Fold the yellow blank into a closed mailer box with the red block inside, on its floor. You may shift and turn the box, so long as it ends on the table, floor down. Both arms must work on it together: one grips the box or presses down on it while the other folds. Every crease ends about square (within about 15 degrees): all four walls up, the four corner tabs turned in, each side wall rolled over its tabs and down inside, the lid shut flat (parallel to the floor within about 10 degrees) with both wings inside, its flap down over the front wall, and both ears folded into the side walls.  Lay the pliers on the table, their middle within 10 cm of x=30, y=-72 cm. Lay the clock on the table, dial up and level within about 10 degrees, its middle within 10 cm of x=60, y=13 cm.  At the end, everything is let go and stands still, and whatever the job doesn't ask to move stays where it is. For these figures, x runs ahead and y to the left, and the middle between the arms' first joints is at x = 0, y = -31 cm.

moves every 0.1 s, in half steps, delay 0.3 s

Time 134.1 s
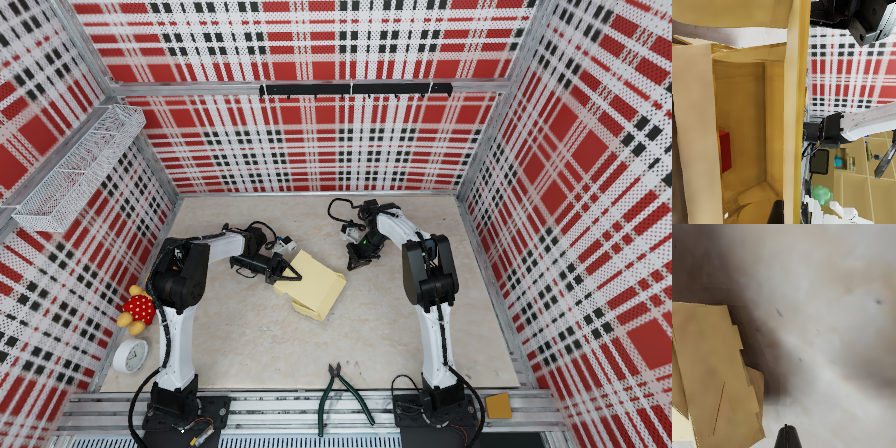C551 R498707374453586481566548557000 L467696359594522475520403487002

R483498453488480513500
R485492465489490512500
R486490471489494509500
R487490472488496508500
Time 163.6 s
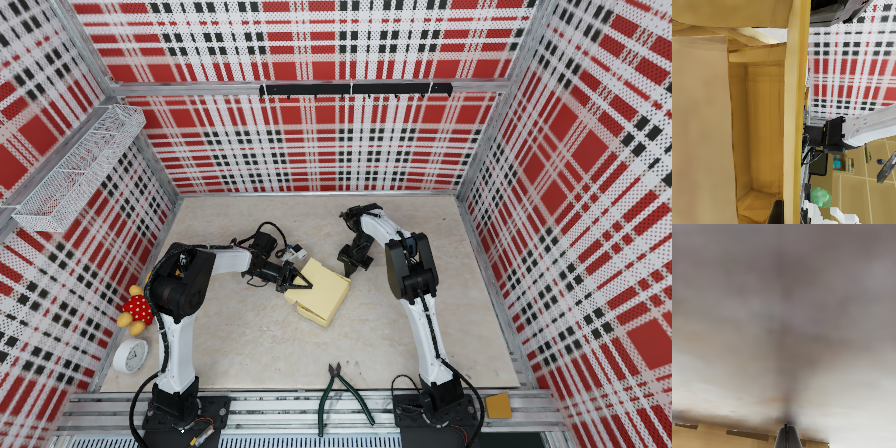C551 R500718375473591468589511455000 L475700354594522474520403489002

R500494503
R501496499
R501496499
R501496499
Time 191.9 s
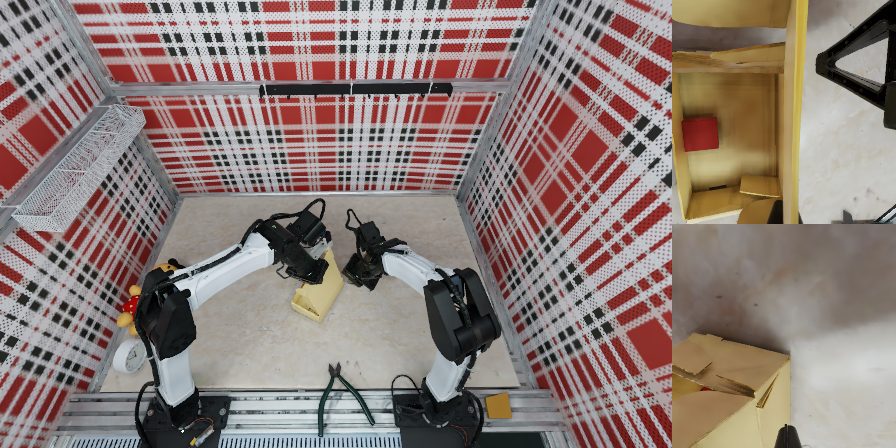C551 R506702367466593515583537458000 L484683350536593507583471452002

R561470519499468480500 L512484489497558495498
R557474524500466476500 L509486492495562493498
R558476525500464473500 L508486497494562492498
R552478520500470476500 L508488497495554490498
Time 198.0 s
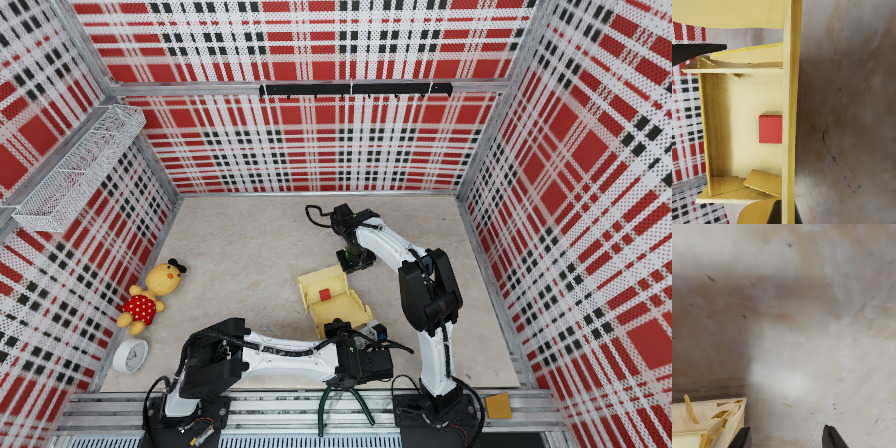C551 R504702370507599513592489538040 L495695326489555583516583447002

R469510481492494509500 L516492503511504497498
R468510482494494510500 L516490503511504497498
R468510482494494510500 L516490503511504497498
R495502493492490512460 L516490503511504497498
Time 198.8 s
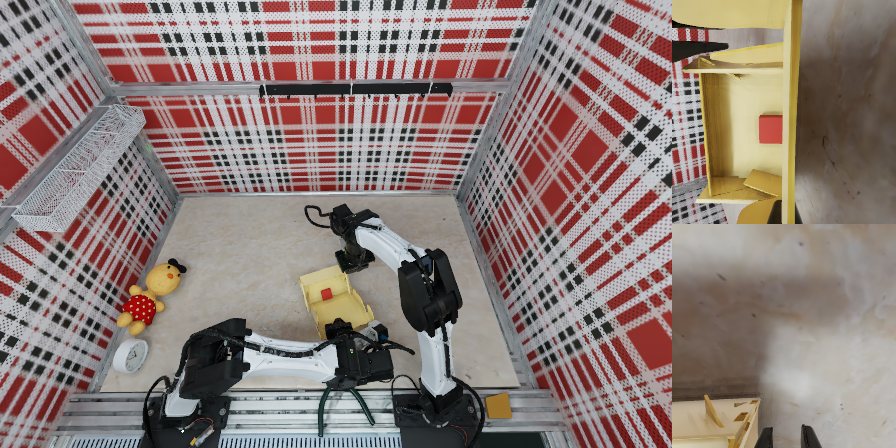C551 R502702369503599511591493541000 L498695326493553585518584449002

R531428517502500528500 L493470505458504487498
R490422502500500530500 L489456509441504479498
R465430488496500529500 L483444519430502473498
R436450473494500522500 L477446525428502473498
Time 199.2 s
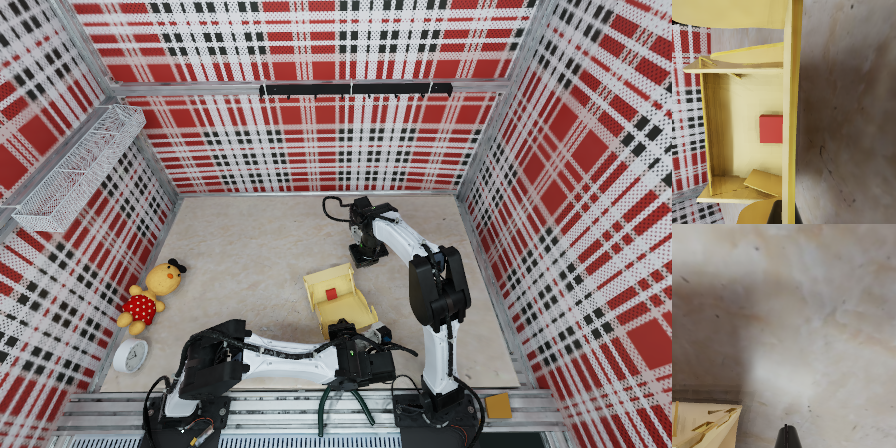C551 R513698375494599509593502538000 L499695326495558582517581444002

R417468461491502516500 L473460521428504476498
R407492454489500509500 L470484519440502484498
R408508456489500503500 L468498517448500489498
R434526468489502498500 L477502501463500494498
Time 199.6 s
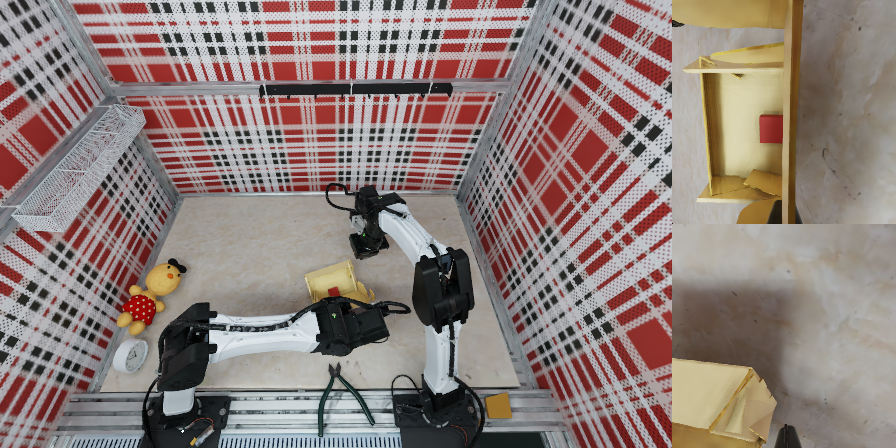C551 R501690372482598508591513539000 L497685335505580560530556423002

R456542480487502497500 L485498490474502496498
R481544488488504495500 L492498482483504498498
R493536496490502496500 L492498482486502498498
R501520501494502498500 L492496485489500498498
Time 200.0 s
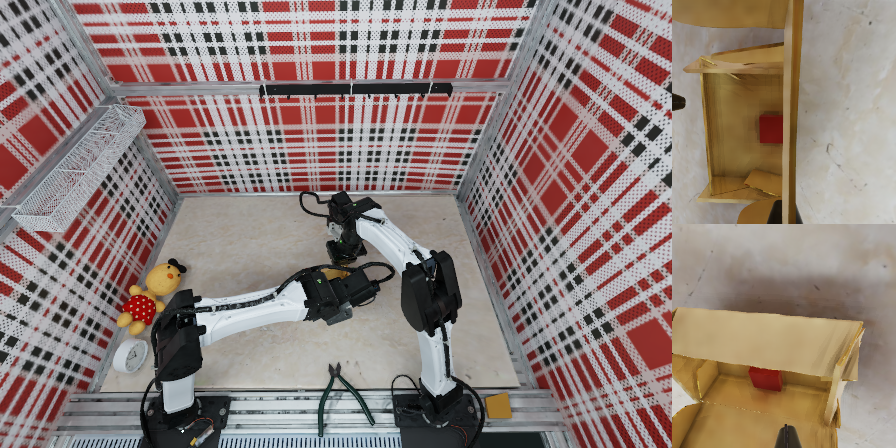C551 R489692366482598503589515542000 L495685339507587549533544417002

R506514502 L492496485489500498498
R504506504 L492496488491500498498
R506504505 L492496491491500498498
R506504505 L493496493494498498498
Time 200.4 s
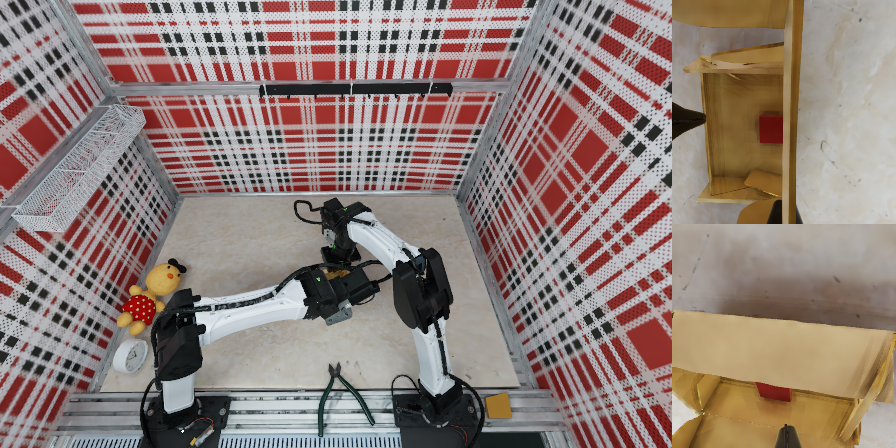C551 R488696365484599499590515541000 L495685337508588546531542415002

R506504505 L494496498
R503504503 L494498500
R500504503 L497498503
R501504501 L496498504
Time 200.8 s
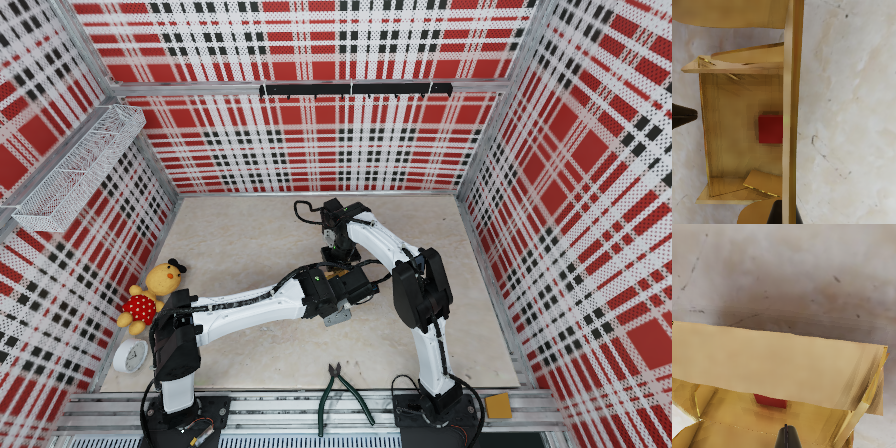C551 R488696365484599499590515541000 L494685336509590543531539413002

R501504501 L499498504
L499498504
hold
L499498504
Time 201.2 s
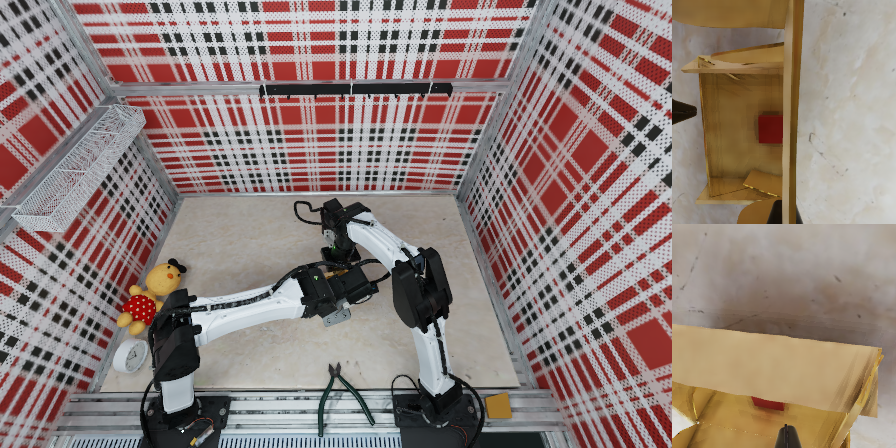C551 R488696365484599499590515541000 L494685336509590543532538413002

hold
hold
hold
hold
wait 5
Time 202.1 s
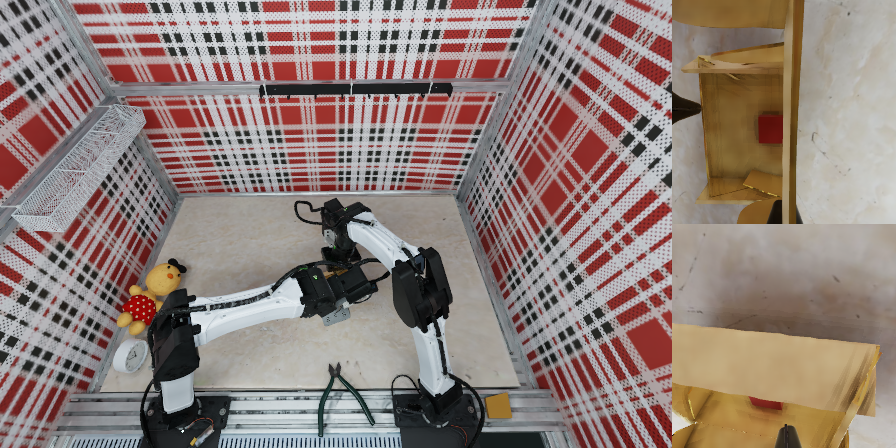C551 R488696365484599499590515541000 L494684336509590543532539414002

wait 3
R499510501497500500500
R498520506494498498500
R496542507490498496500 L501500501510498504498
R494556513487496497500 L502498504519496506498
R493560517491496498500 L507500495532496509498
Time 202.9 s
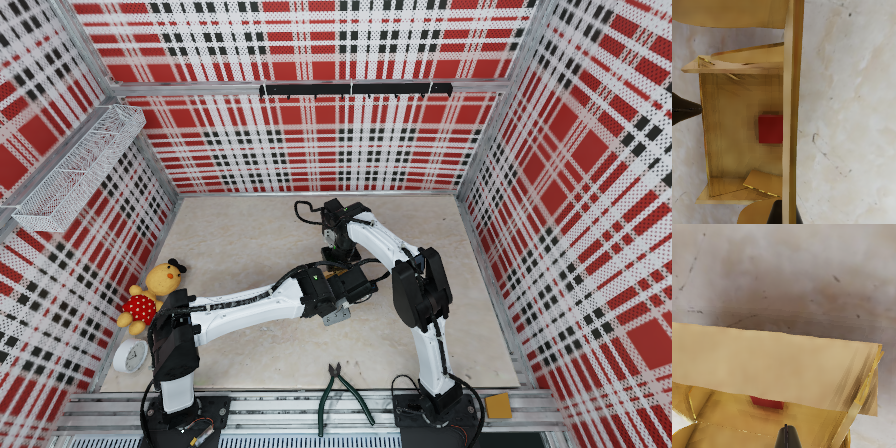C551 R488698365485599497590515540000 L494685336509589544533539414002

R489556525 L512504484542496513498
R488548529504496504500 L515510474548498516498
R482542535509496505500 L518514473552496517498
R484534534513498506500 L516520479550496515498
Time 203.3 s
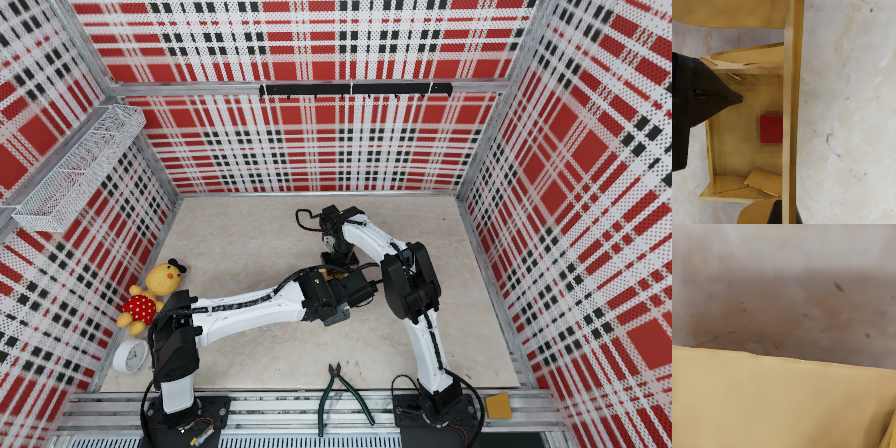C551 R488709366488599490591515539000 L493685336504584554531550420002

R486530531516498506500 L516530482548496518498
R495530517513498503500 L512542484542498519498
R500532508508500500500 L510544485537498519498
R504524504505500497500 L507534493529498512498
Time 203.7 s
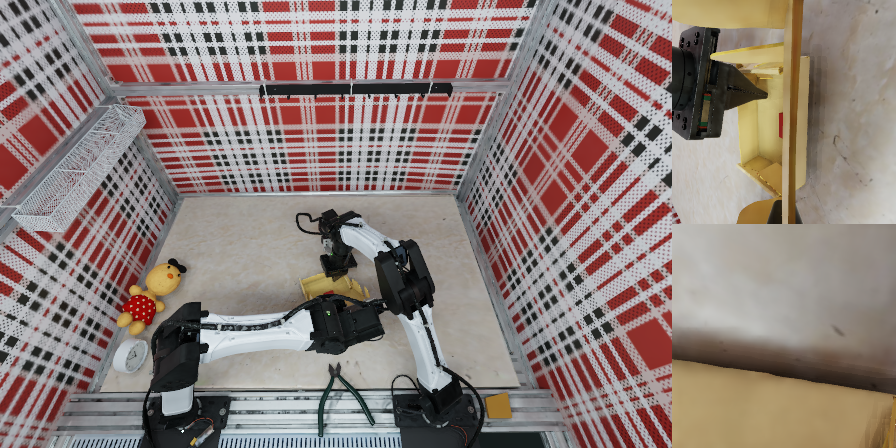C551 R487715369486599493591516539000 L495686331499569572526570433002

R507520501504498496500 L506520500525496508498
R506518502 L502510507517498507498
R506518502 L502508510514498505498
R507518501 L499508513513498506498
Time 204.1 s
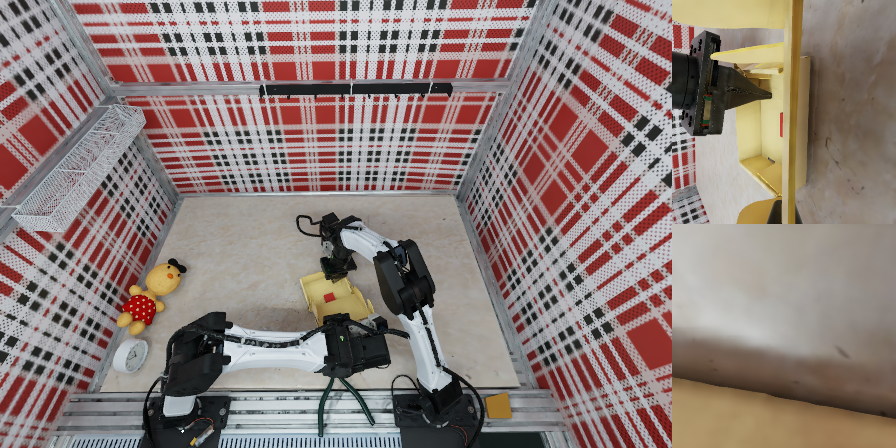C551 R487717368485599493590516539000 L497691327496561579520578441002

R507518501 L498508514513498506498
R507518501 L499506513512498505498
R506518502 L499506513512498505498
R507518501 L499506513512498505498
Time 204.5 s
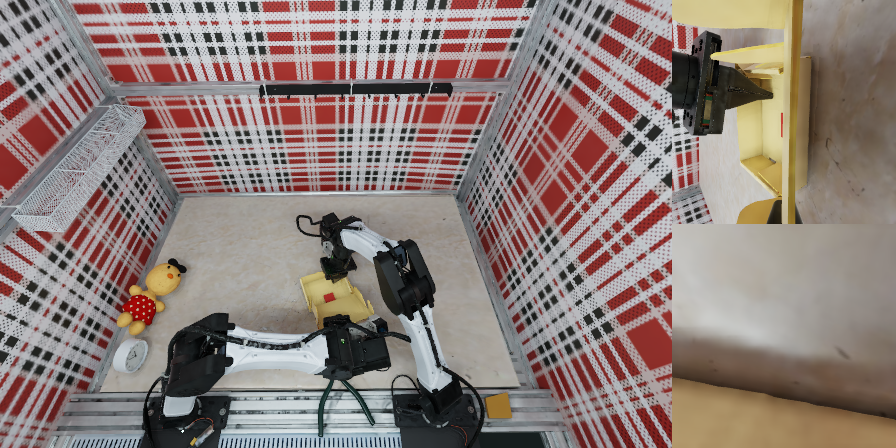C551 R486717369485599493590516539000 L496692327496560580520579442002

R507518501 L501506511509498505498
R507518501 L501506511509498505498
R507518501 L501506511509498505498
R507518501 L501506511509498505498
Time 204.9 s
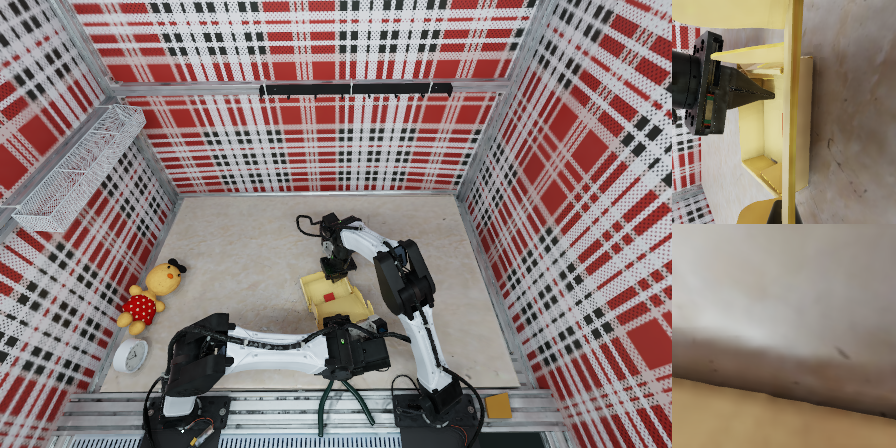C551 R486717369485599493590516539000 L496692328496560580519579442002

R507518501 L500504508507498504498
R507518501 L500504506506498502498
R507518501
R507518501
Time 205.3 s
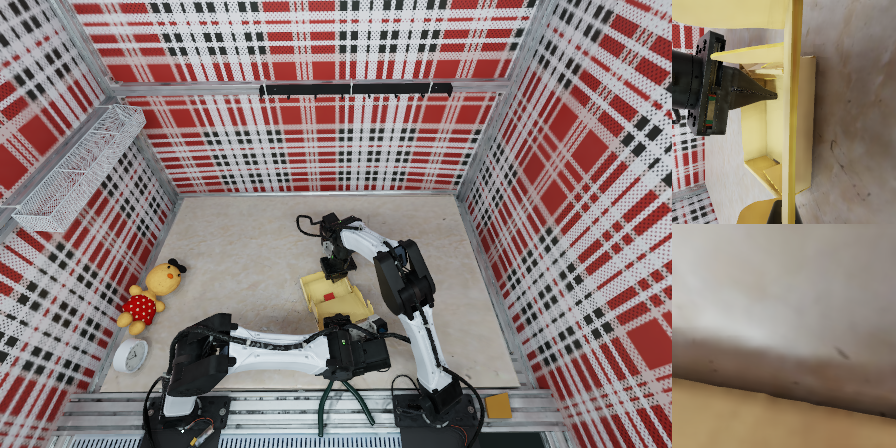C551 R487717369485599493590517539000 L496692329494557582519581445002

R506518500
R506518500
R506518500
R506518500 L500498497
